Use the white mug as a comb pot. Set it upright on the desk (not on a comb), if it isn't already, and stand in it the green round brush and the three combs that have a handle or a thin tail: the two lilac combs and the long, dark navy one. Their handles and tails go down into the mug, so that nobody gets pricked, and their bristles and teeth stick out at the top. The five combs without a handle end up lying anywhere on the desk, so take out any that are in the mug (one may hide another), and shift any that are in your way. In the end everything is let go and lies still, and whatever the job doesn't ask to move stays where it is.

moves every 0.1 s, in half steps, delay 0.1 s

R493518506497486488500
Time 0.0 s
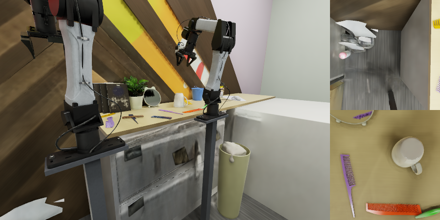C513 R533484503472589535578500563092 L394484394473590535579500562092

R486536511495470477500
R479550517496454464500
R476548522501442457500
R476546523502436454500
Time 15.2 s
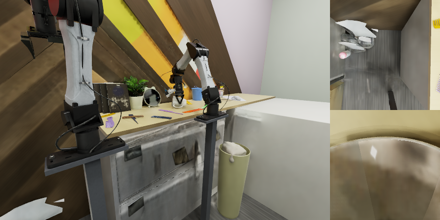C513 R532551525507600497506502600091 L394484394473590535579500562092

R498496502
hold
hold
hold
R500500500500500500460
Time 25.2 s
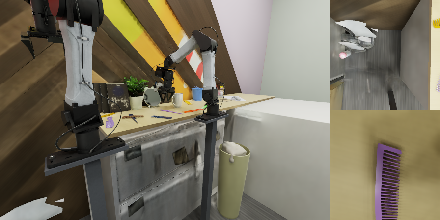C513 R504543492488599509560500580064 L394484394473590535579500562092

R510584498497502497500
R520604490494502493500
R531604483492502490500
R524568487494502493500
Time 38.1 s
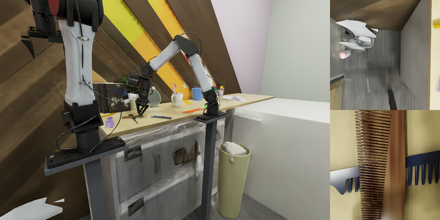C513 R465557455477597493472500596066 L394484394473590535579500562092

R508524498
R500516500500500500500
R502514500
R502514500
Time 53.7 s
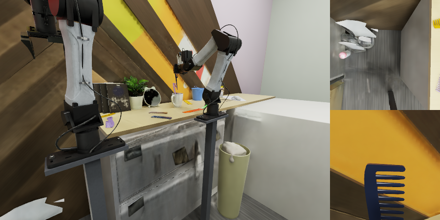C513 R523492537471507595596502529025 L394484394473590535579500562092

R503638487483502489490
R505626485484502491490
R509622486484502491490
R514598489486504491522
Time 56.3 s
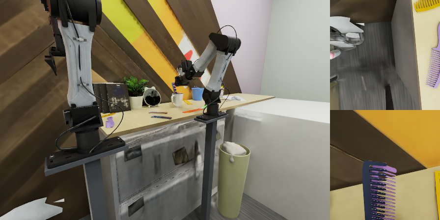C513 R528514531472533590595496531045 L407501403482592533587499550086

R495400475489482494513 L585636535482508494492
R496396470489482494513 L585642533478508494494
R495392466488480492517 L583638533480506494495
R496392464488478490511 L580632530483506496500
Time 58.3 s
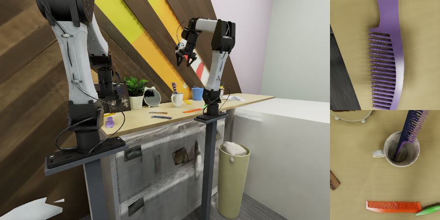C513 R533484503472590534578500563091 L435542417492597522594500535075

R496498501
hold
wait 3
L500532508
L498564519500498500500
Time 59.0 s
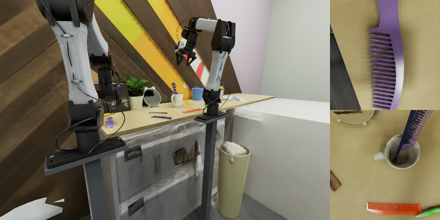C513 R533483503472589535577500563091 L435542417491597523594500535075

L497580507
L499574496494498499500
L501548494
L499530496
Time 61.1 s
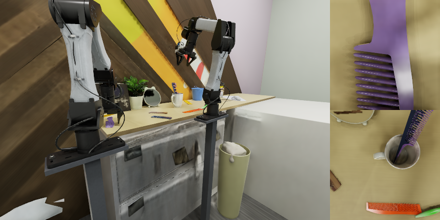C513 R533483503472589535577500563091 L434558420491597524593500536064

L502508491496500499460
L504508491496500499460
L504508491496500499461
L504508491496500499461
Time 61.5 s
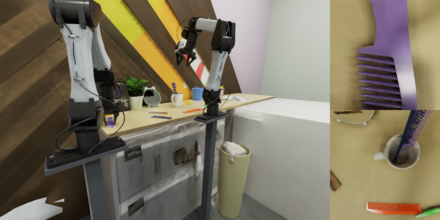C513 R533483503472589535577500563091 L434558420490597524593500536040

L506454509504508499490
L510402528510514500490
L523382560516538501490
L535376605529560502490
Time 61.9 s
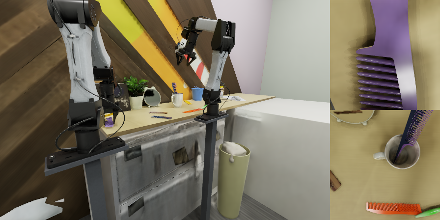C513 R533483503472589535577500563091 L435555417492598518594502534040

L549398612527576502490
L558426598517584503490
L558468590506586501490
L559492592504586499490
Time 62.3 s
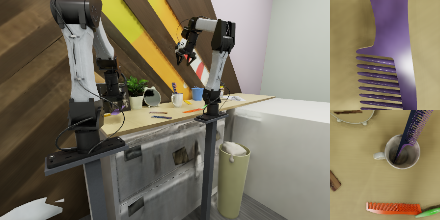C513 R533483503472589535577500563091 L441545430499597525600501501040

L548510588505574497490
L538516582507562496490
L526498562512542497490
L519476551516526497490
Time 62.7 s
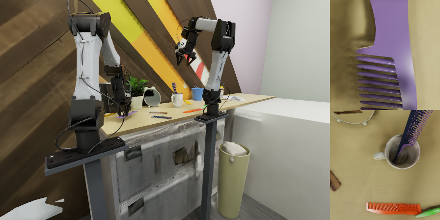C513 R533483503472589535577500563091 L447553438508598516595498469040

L514458544518516498490
L512456545518510498490
L511460541518508496490
L510460539516508497490
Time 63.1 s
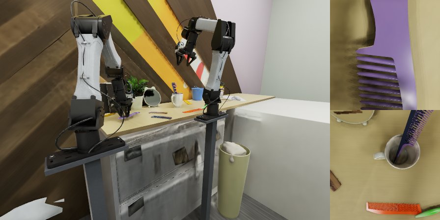C513 R533483503472589535577500563091 L448553440509598516593498463040

L509466531514506497490
L506476519510504498490
L504486509
L501488506
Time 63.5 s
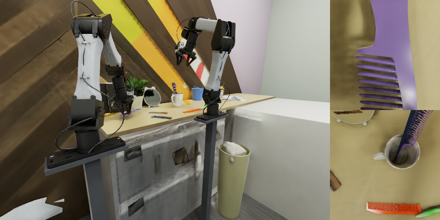C513 R533483503472589535577500563091 L449551444511597520592498461040

L499488506
L499488504
L499488504
L498490502
L500494502
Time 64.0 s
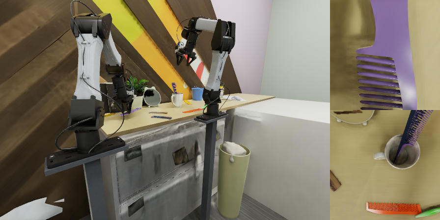C513 R533483503472589535577500563091 L449550444511597522592499460040

hold
hold
hold
L499532486496500501490
L500564473492500500490
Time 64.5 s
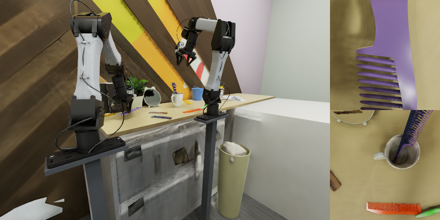C513 R533483503472589535577500563091 L449549445511597523592499460040

L500580463486500501490
L501586455482500500490
L499560478488500501522
L500540490490500500522
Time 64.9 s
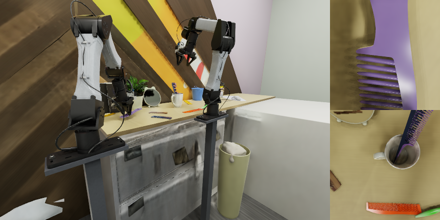C513 R533483503472589535577500563091 L449553446511596527592501460041

L499532488490500500519
L499532488490500500500
L499532488490500500500
L499532488490500500500
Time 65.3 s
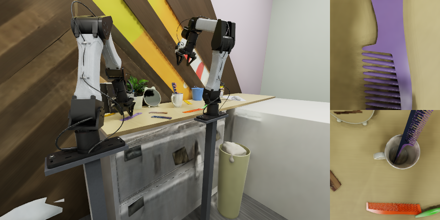C513 R533483503472589535577500563091 L449554446511596527592501460061

L499532488490500500500
L500526490492500500500
L498516492
L499508494
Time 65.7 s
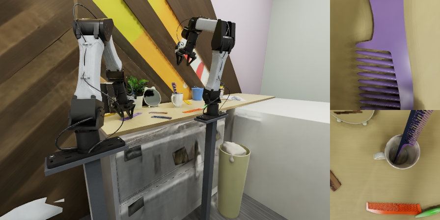C513 R533483503472589535577500563091 L449557445511597524592499460061

L499506496
L499504496
L499504496
L499502496
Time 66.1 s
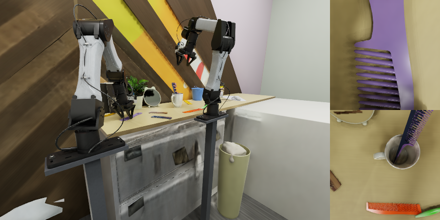C513 R533483503472589535577500563091 L449557445511597523592499460061

L499502496
L499502496
L499502496
L499502496
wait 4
R474522485497482495500 L497458495500498500500
R448546468494466491500 L496414493502496502500
R424566451491446486500 L463390469504480501500
R418574440490436482500 L426374461513462503500
R413572437494432481500 L405370447515450505500
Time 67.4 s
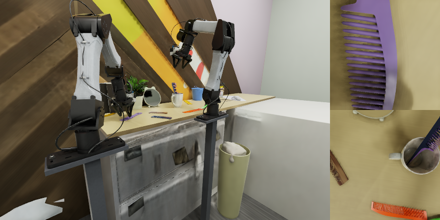C513 R524489498469591527564499576091 L447550438511598517593496463061

R412574435494428481500 L399384430511444504500
R414576433494428481495 L403382431511444506508
R413578431496428480495 L403372439516444507508
R413578427496426482494 L403366441521444510511
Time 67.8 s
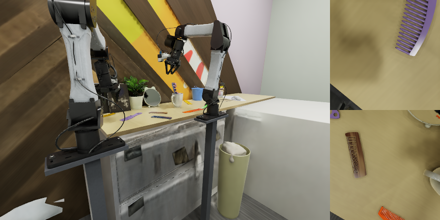C513 R508499489470594513531497595088 L433532426506597522599496488066

R414578424496426482500 L400356444525444511507
R411572427497426486500 L402358435523444511510
R404564426500424490500 L405364430521444512507
R402562425500424492495 L408370426519444512510
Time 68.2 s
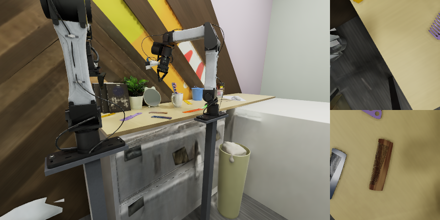C513 R493510478475597502492496600084 L419513414497596529599498517079

R398556424501422494495 L411372421519442512507
R398558424499422496494 L412378425519444514507
R399564421499422496500 L415384428519448514500
R403570421499422494500 L426402440517456513500
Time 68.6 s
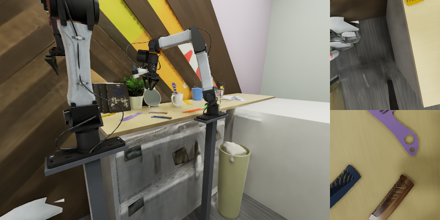C513 R476522467482598493454498589077 L404496402485593533589499545090

R407572418499420494500 L439418452513464512500
R410574423499422494500 L464448473510478506500
R419574429497424495500 L481470488505488503500
R432564443498436498500 L495482495504494501500
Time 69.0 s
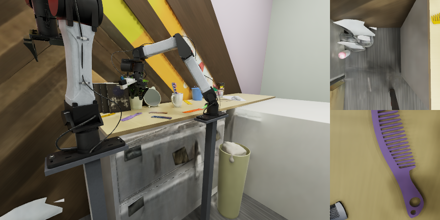C513 R459535455490599489424500564077 L395486395475591534581500559091

R445554455498446500500 L497482497505494503500
R471528467496464501500 L497480497505494503500
R487512478496478499500 L497482497505494503500
R501502484496488499500 L497484497505494503500
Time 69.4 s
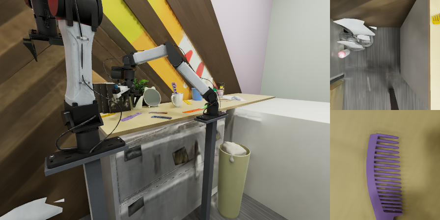C513 R450543450493599487410499544077 L395486395475591534580500560091

R501502485496492499500 L499490496
R505504485495494497500 L500492498
R505504485495496497500 L502492498
R501504485495496497500 L502494498
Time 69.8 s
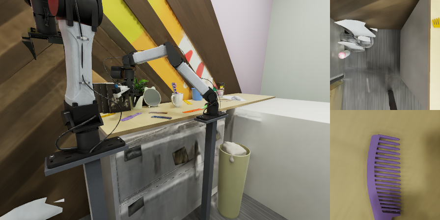C513 R450543450493599487409499542077 L394484395474590535579499561091

R500504490 L502496498
R501504494 L502498498
hold
hold
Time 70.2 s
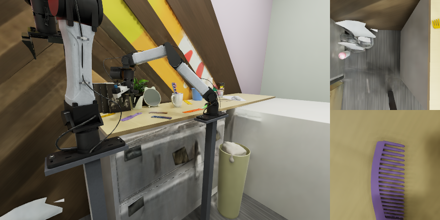C513 R450543448494599485408501540077 L394484395473590535579499562091

hold
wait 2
R499540488
R499582476501502496500
R509600476500502492500
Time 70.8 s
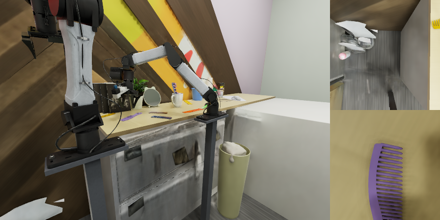C513 R449545448493599485408500540077 L394484394473590535579500562091

R515598484500504490500
R508562498501506494500
R499530504500504498500
R497512505
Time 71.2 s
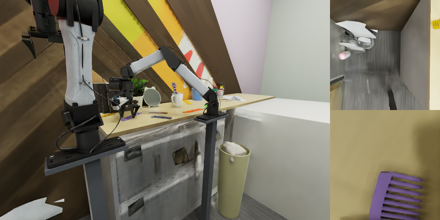C513 R449558444496599484408502538077 L394484394473590535579500562091

R497508505
R499508506
R499508506
R499508504
R499508504
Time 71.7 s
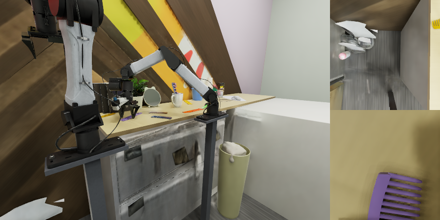C513 R449558444495599485408501538077 L394484394473590535579500562091

R501508506
R503508505
R505506503
R504504501
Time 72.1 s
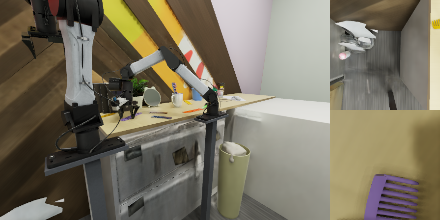C513 R449558444495599485408501538077 L394484394473590535579500562091

R504504501
hold
hold
hold
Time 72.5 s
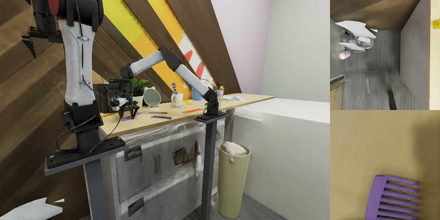C513 R449558444495599484408501539076 L394484394473590535579500562091

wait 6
R502502500502500500460
R502502502502500500460
R508502500501500496460
R507496503502502498460
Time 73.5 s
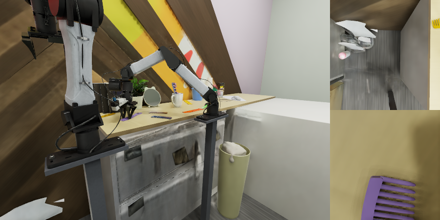C513 R448559444493599485408500539040 L394484394473590535579500562091

R507496503502500498461
R507496503501500496461
R507496503
R511448512500506502490
R519398521501510506490
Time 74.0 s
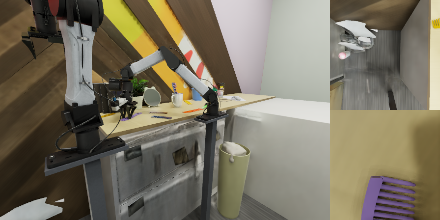C513 R448559444494599485408500539040 L394484394473590535579500562091

R539364547498528521490
R539332576498544546490
R551318595496556556490
R563326595493558555490
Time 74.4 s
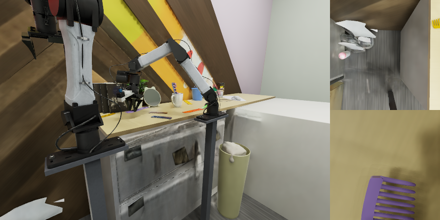C513 R456545452484598485415494552040 L394484394473590535579500562091

R574348586489556554490
R577362582487556554490
R579368583487556554490
R577368582488554558490
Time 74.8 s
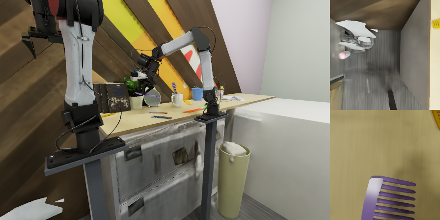C513 R469524468453588492441475577040 L394484394473590535579499562091

R575372580490552559490
R576378578492550559490
R576386578492550559490
R578390577492550559490
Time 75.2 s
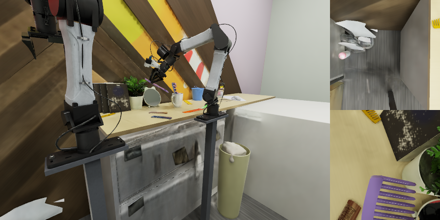C513 R481507484427568509477464590040 L394484394473590535579499562091

R580396579494550559490
R582398578494548559490
R587406582494548559490
R589414583492546559490
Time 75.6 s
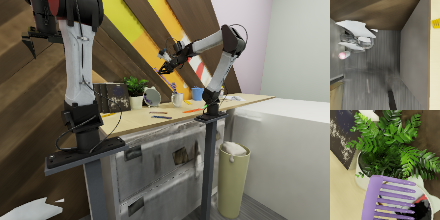C513 R494493500415542533517463591040 L394484394473590535579499562091

R595434588490546557490
R598450594486544558490
R595480592480542558490
R592506593473538557490
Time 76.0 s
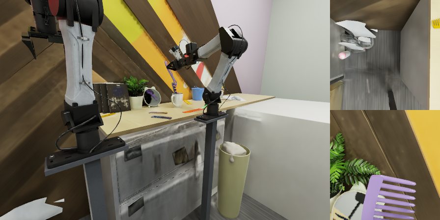C513 R510483518419514556552473581040 L394484394473590535579499562091

R570532571469528548490
R554538550472520539490
R529514522483510526490
R517496511491506516490
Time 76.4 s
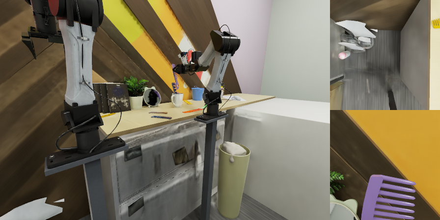C513 R521489530426504568567496574040 L394484394473590535579499562091

R509482502498504509490
R509478502503504505490
R509480502505504503490
R509480502505504503490
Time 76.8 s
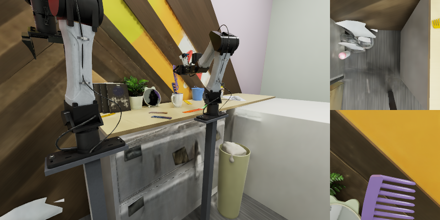C513 R521490531427503568568502573040 L394484394473590535579499562091

R507480503
R506482501
R504482501
R502482500
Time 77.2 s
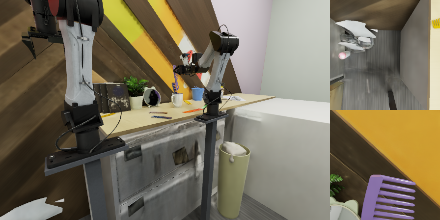C513 R522490531427503568568503573040 L394484394473590535579499562091

R502486500
R500488500
R500492502
R500492502
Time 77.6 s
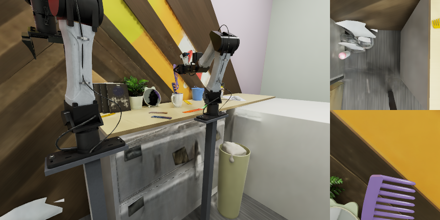C513 R522489530427502568568502573040 L394484394473590535579499562091

R500494502
R500494502
R500494502
R500494502
R500494502
R500496502
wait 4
R502534498
R503568497
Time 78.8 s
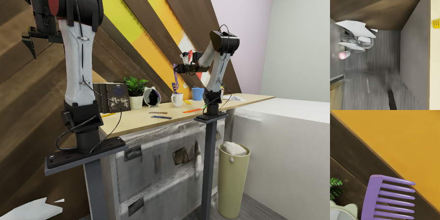C513 R522487531427499569569500573040 L394484394473590535579499562091

R505616495491500498490
R505656495478500494490
R504648491480498494490
R503634487483498496490
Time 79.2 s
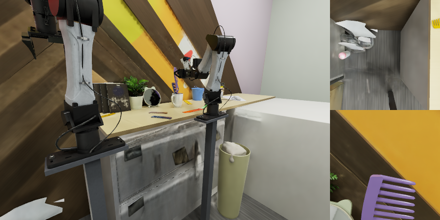C513 R523496531428495569569497572040 L394484394473590535579499562091

R503622485483498496490
R503616483483496496490
R501588484483496496522
R501572485480498494522
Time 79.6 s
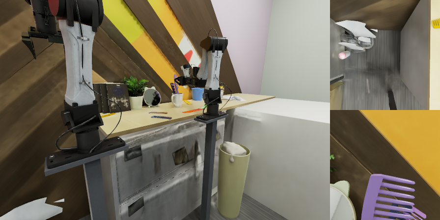C513 R524509531428495569569497572040 L394484394473590535579499562091

R501548484487498495519
R501542484487498497500
R501544484487498497500
R501544484487498497500
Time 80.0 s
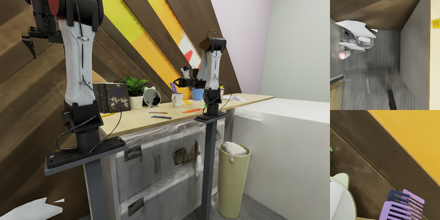C513 R524511531428497569569499572060 L394484394473590535579499562091

R499534488491498496500
R498518492
R499508496
R499506496
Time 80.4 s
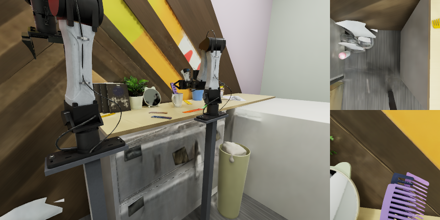C513 R524515529428501569569501572060 L394484394473590535579499562091

R500506498
hold
hold
hold
